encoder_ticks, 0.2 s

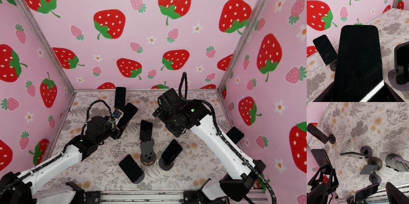R joints 40 84 101 -78 6 77, 260 -113 314, 43 23 -87, -53 -72 -45, 95. L joints -31 69 40 1 -1 14, 330 118 205, 78 -43 -46, -57 -80 -21, 71. Camera -120 -61 917, 64 0 -77, -1 -100 -1
2506,3003,3192,1160,2115,2928,95,1698,2831,2506,2060,2034,2205,71

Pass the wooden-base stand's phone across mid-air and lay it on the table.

2514,3010,3202,1142,2139,2912,96,1782,2988,2524,2136,2179,2209,30
